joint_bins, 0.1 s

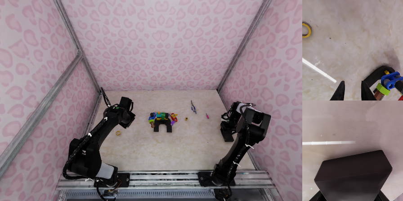R joints -28 120 84 -68 7 -25, 282 -477 18, -26 1 -96, -4 -100 0, 57. L joints -16 83 65 -51 0 -68, 317 213 140, 35 -10 -93, 73 -59 34, 25. Camera -133 67 872, 66 0 -75, -1 -100 -1

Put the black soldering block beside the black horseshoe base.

132 116 125 120 128 129 42 128 128 128 128 128 128 71
